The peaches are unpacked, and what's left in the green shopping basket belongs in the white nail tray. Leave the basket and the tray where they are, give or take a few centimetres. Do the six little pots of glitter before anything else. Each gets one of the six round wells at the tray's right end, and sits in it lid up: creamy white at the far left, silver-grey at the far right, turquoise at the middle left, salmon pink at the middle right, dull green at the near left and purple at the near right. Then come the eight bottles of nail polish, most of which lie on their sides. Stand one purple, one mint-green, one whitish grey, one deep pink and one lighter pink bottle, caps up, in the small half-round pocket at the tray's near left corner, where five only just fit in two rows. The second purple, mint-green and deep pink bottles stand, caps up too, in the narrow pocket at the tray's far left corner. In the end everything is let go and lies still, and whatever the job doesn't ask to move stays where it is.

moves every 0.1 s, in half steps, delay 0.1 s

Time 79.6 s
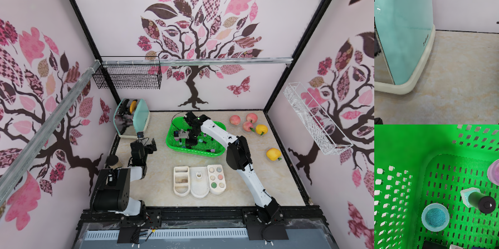C550 R496705386464593501500499600041 L433690387490532594599501511094

R486520500500476500500
R478526504501478503500
R482532498499484502500
R491532489496490502500
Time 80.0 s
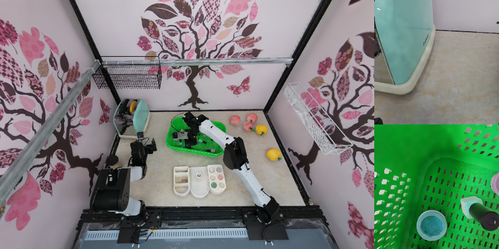C550 R494709388465593499489497599041 L433690387490532594599501511094

R496520488496494502500
R496510492
R489492502501498506500
R488488504503498507500
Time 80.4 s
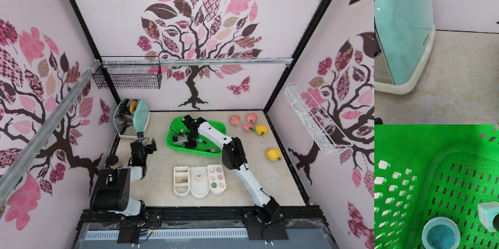C550 R495714386467594495487500599041 L433690387490532594599501511094

R489488502503500507500
R489490502503500507500
R489496502501500506500
R489496502501500506500
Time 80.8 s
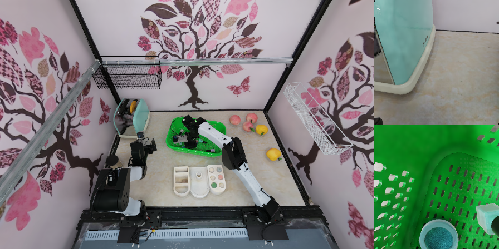C550 R495715386466594496487500599041 L433690387490532594599501511094

R491500503
R492506502
R493504500
R493498500
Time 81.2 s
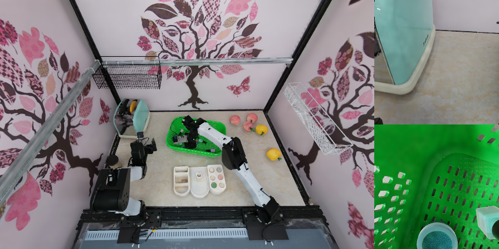C550 R495717386466594496487500599041 L433690387490532594599501511094

R492488502
R492488502
R493488500
R493490500
R493490500
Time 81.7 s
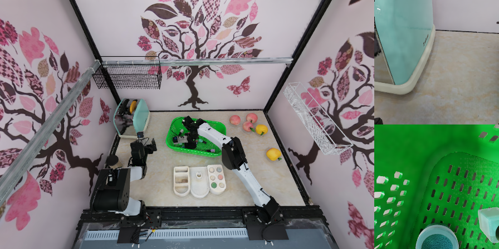C550 R494717386466594496487500599041 L433690387490532594599501511094

R494488501
R496488499
R497490501
R497490501
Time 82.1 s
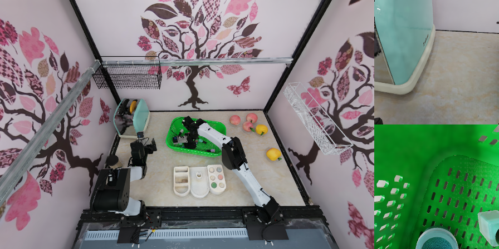C550 R494717386464593496487500599041 L433690387490532594599501511094

R498490499
R498490499
R500490500
R500492500
R500492500
R500494500
R500496500
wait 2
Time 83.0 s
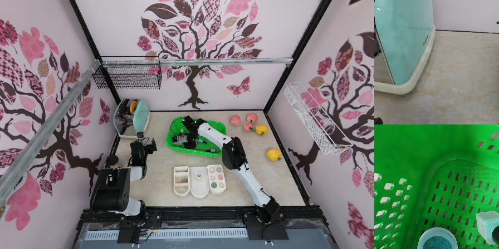C550 R494715386464593496487499599041 L433690387490532594599501511094

hold
hold
R502500501500500500479
R499500502500500500479
R500500500500500500489
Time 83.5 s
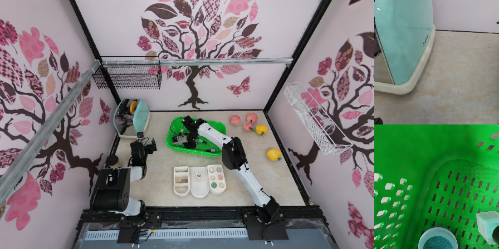C550 R494715386464593496487499599027 L433690387490532594599501511094

R501500498498500499494
R501480498500498500494
R502458497502498504494
R511418495506498506504
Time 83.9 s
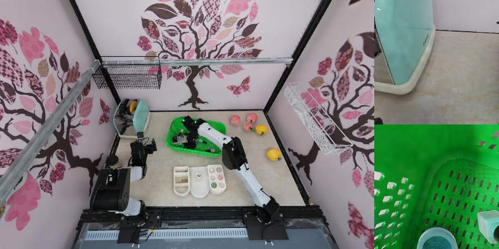C550 R494715386464593495487500599027 L433690387490532594599501511094

R522384493511496509500
R556362482509496508500
R587360474506496506500
R615378461502498501500
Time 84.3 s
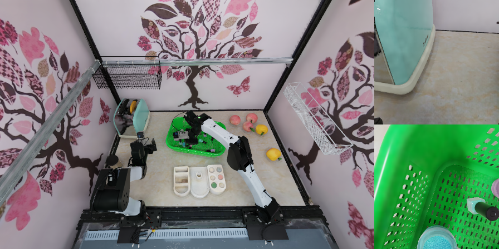C550 R498694382460591500485494599027 L433690387490532594599501511094

R630398457
R633426438496502495500
R627440422495502497500
R616460407495504497500
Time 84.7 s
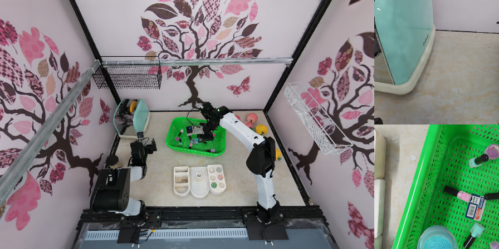C550 R519677373460592502489493599027 L433690387490532594599501511094

R606474400497506498500
R577508395498508499500
R555538397498510499500
R521576404498510499500
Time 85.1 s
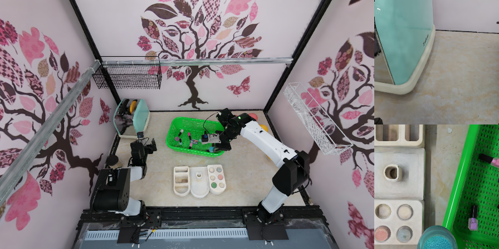C550 R535674353461592502493495600027 L433690387490532594599501511094

R494598412498508499500
R478608432
R476604453503506499500
R481588485504508501500
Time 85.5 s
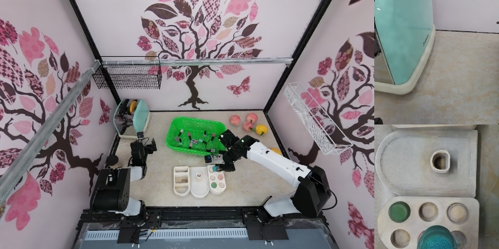C550 R536691334463593496492501600027 L433690387490532594599501511094

R484576502506508502500
R491562513507506500500
R497556512506504499500
R496538514
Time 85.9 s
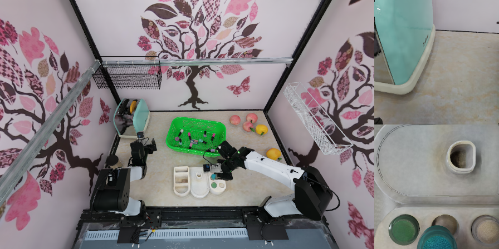C550 R535701331462593498495500600027 L433690387490532594599501511094

R497526515
R496518514
R501518510
R503518507499502494500
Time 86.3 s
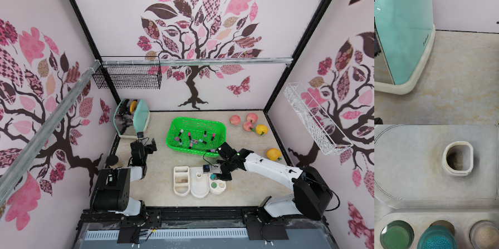C550 R534702332461592500495498600027 L433690387490532594599501511094

R504520505497502493500
R504518505497502493500
R503512502
R501504503
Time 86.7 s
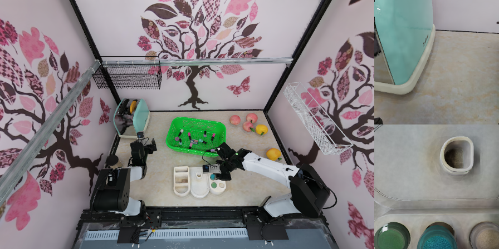C550 R535704333463593499496500600027 L433690387490532594599501511094

hold
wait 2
R499502504
R500506507501500498500
R500510507
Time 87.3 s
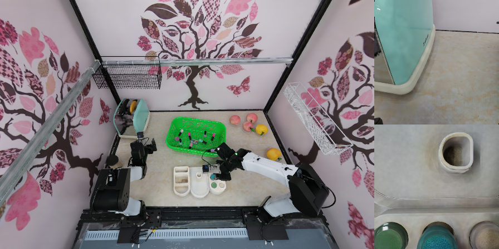C550 R535705333464593499496500600027 L433690387490532594599501511094

R501512506499500497500
R502514501498500496500
R503516499496500495500
R503512499498500496514
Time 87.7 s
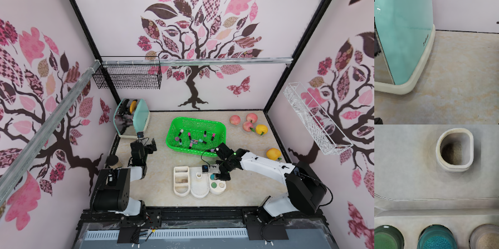C550 R535706333465594498496500600027 L433690387490532594599501511094

R503510499498500496510
R507508497496502495506
R509506497497504493500
R515488503497516491500
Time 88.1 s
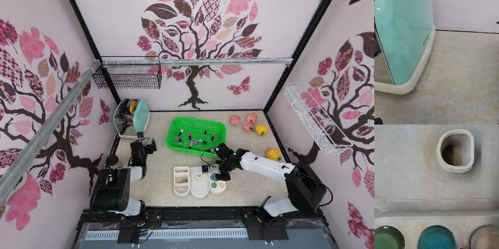C550 R535706333465594498496501600037 L433690387490532594599501511094

R518472509498530489500
R503440528504546493500
R483408544512558501500
R447392575518560509500
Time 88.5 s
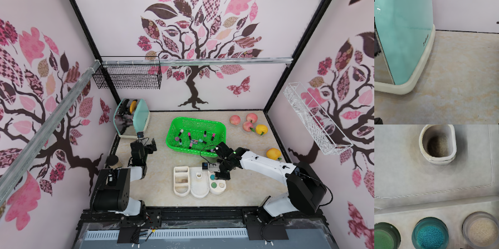C550 R535702336469595504513500599037 L433690387490532594599501511094

R427392598517562514500
R417414617514558514500
R413440622508554513500
R413458622507550512500
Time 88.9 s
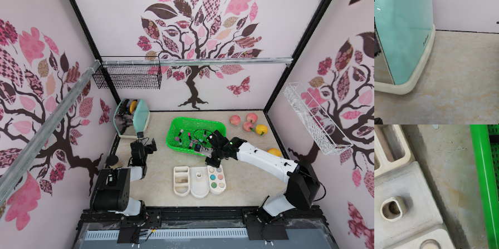C550 R520687353465591522540493591037 L433690387490532594599501511094

R408458626507548514500
R406462630509546516500
R406468630509544518500
R409486625508542517500
